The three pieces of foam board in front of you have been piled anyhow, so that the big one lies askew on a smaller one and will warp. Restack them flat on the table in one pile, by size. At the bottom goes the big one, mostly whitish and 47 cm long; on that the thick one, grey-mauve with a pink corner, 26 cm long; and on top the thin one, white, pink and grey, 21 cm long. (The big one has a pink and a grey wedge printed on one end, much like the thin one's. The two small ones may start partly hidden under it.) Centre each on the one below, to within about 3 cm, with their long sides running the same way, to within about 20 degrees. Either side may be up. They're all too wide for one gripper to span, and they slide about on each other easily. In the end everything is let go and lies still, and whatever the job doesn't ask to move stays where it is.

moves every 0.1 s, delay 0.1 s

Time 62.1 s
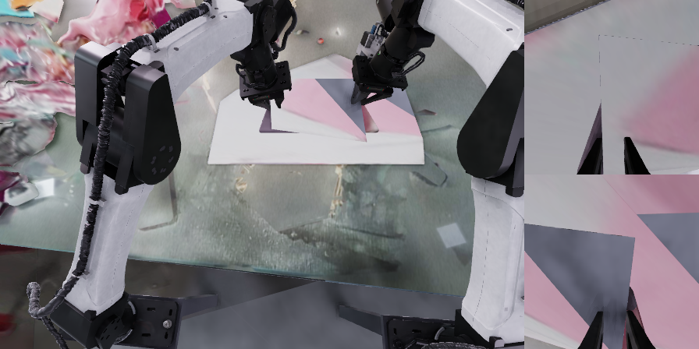C568 R544631348478598498598522500020 L496634348522598502598478502020

R497497501 L503497499
R497497500 L503497499
R497497500 L503497499
R499496500500500501509 L502497499500500499509
R500496500500500501509 L501496499500500499509
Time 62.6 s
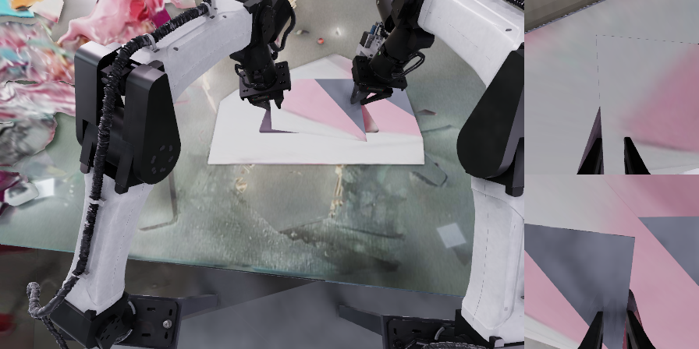C568 R543631348477597498597523501022 L496634348523597501597477501021

R504495500500500500517 L496496499500500500517
R509495500500500499512 L491496498501500502513
R514495501501500497520 L486496498501500503520
R520495502501501496514 L480496498501499505514
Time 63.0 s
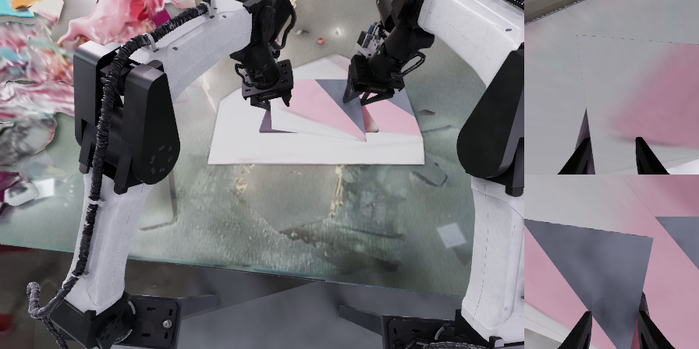C568 R541630348472596497596528502043 L499634349528596501596472500043

R524494502501502494513 L475496498500498507513
R529494502501502492506 L470497498499498509507
R530490502501502491500 L469493496499498510500
R533486503501503490500 L467489496499497511500
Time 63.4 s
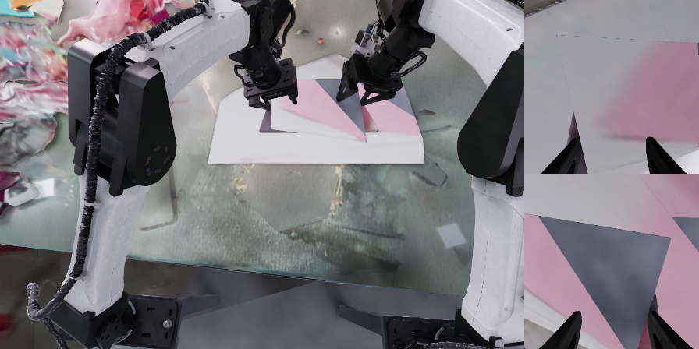C568 R540630348468595497595532504058 L501633348532595502595468498058

R534477501501503490500 L465480495499497511500
R535470499501503490500 L463471494499496511500
R539464486499503489510 L456459485499496511509
R543458475499504489510 L450448477499496511509
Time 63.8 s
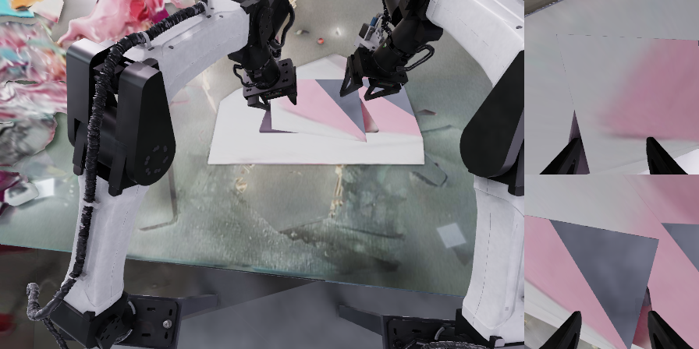C568 R541626349467595498594533505061 L500632348532595501595468497061

R549448461500504490516 L444438465501496510517
R545451468501504490512 L451448471501497510512
R547448465503503490507 L449452466501497510507
R546453463503502490511 L448458464500497510511
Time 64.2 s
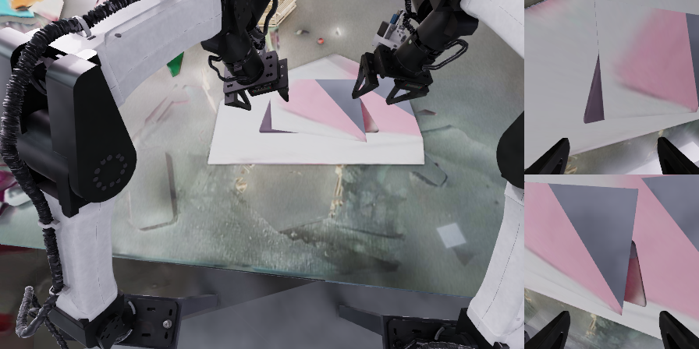C568 R547617340467595497594533503079 L492619341532595501595468497079

R548456451499502490510 L442459455498496511511
R545459459500502490510 L446459463500496510510
R540464467501502490505 L453462470501497510505
R532476475499502490500 L462476478499497510500
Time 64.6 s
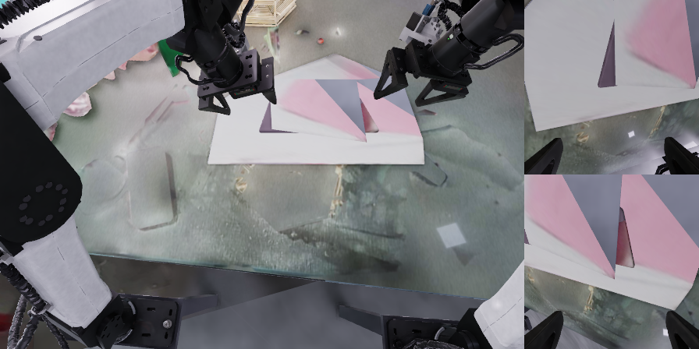C568 R554606331467595499594533504092 L484609332532595503595468497092

R526486480498502490500 L467487482497497511500
R525490485498503490500 L469493485497497511500
R524490486498503490500 L469493486497496511500
R525488488499503490500 L470493487497496511500
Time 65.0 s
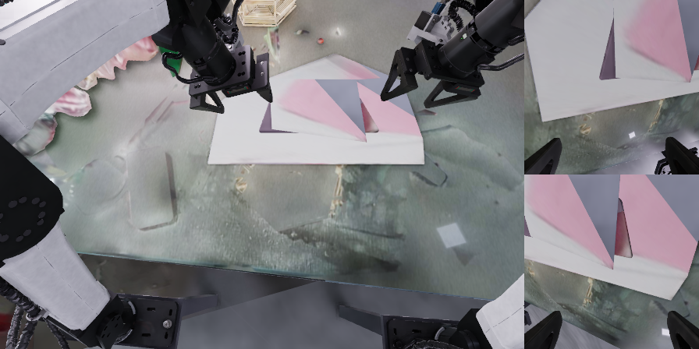C568 R555604328467595499594533504093 L483607330533595503595468496093

R525488488499503490500 L470492488498496511500
R523489490500503490500 L472492489498496510500
R520492492500502490500 L477493490499497509500
R515498495499501491500 L483498492498498508500
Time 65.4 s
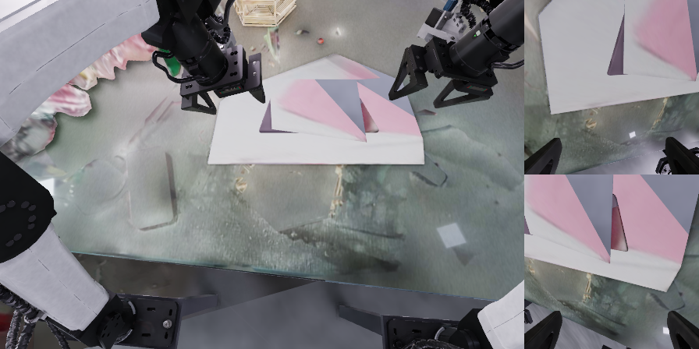C568 R558601326469595500595531502093 L479605329530595503595470499093

R511504498498500493500 L489503494498499507500
R508506500498500494500 L493505496498500505500
R505505502499500496500 L497504499
R503504503 L500503500
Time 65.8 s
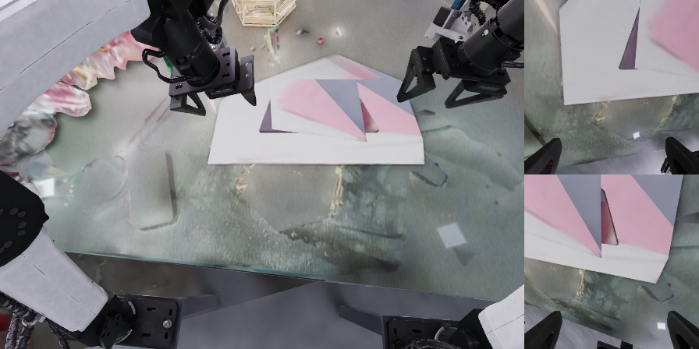C568 R561600324475597499597525502093 L475604327524597502597476500093

R500503503 L502503501
R499503503 L502503501
R498503503 L503502501
R498503503 L503502501
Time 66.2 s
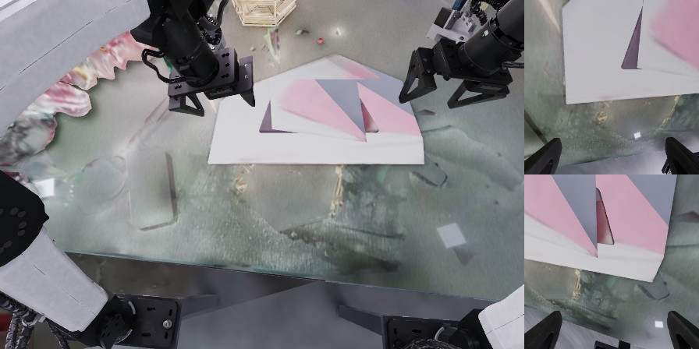C568 R562601324477597499597523502093 L475604327523597502597477500093

R498503503 L502502501
R498503503 L502502501
R498502502 L502502501
R499501502 L502502501
R499499502 L501502502
R499499502 L501502502
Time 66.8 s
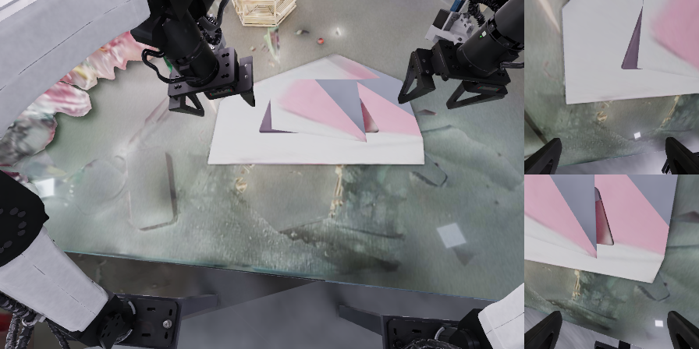C568 R562601325477597498597523502093 L475604327523597502597477500093

L501502502
L501502501
L501501502
hold
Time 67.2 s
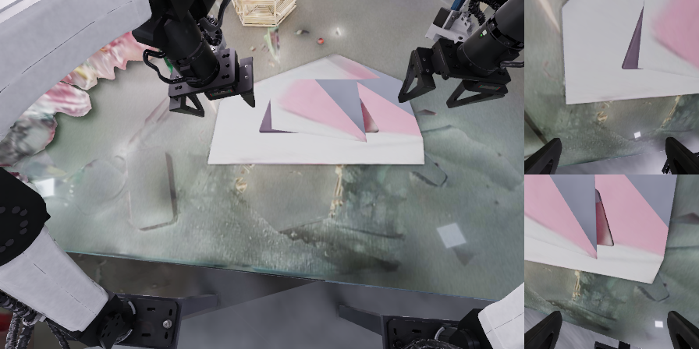C568 R562601325477597498597523502093 L475604327523597502597477500093

hold
hold
hold
hold
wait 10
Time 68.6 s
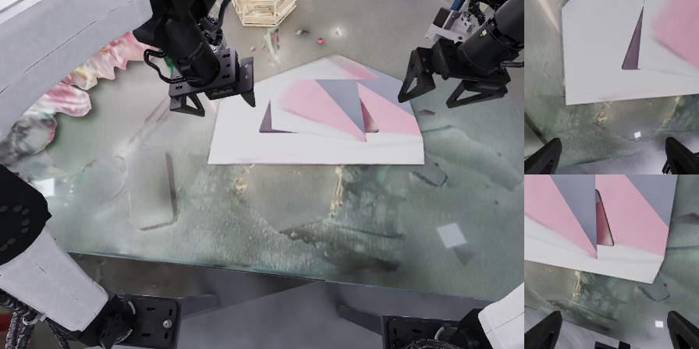C568 R562601325477597498597523502093 L475604327523597502597477500093

done
